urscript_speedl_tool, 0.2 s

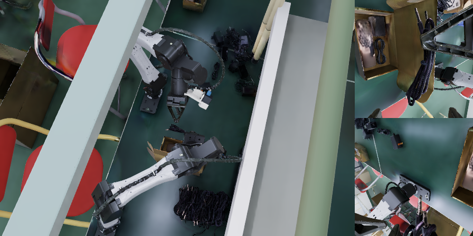R 50 1147 363, 3 72 69, -22 68 -70, 27. L 3 1120 432, -4 71 -71, -18 -70 -69, 63. Camera 1392, 0 94 35, 100 0 0

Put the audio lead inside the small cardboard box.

speedl(in_tool([0.002, 0.002, 0.000, 0.00, 0.00, 0.00]), a=5) # right
rq_move(255) # right
speedl(in_tool([0.000, 0.000, 0.000, 0.00, 0.00, 0.00]), a=5) # left
rq_move(78) # left
